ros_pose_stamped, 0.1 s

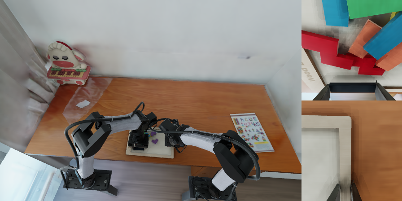R 227 -113 17, 25 -1 -97, -2 -100 1, 14. L 180 77 24, -25 1 -97, -1 -100 -1, 59. Camera -102 -1 906, 57 3 -82, 7 -100 1
right_pose: {position: {x: 0.2270, y: -0.1131, z: 0.0173}, orientation: {x: 0.992, y: -0.007, z: 0.124, w: 0.006}}
right_gripper: {position: 0.0138}
left_pose: {position: {x: 0.1796, y: 0.0770, z: 0.0243}, orientation: {x: -0.992, y: 0.002, z: 0.127, w: 0.005}}
left_gripper: {position: 0.0588}

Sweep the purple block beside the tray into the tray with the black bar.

right_pose: {position: {x: 0.2273, y: -0.1101, z: 0.0151}, orientation: {x: 0.993, y: -0.001, z: 0.120, w: 0.006}}
right_gripper: {position: 0.0000}
left_pose: {position: {x: 0.1802, y: 0.0758, z: 0.0243}, orientation: {x: -0.992, y: 0.003, z: 0.124, w: 0.001}}
left_gripper: {position: 0.0451}
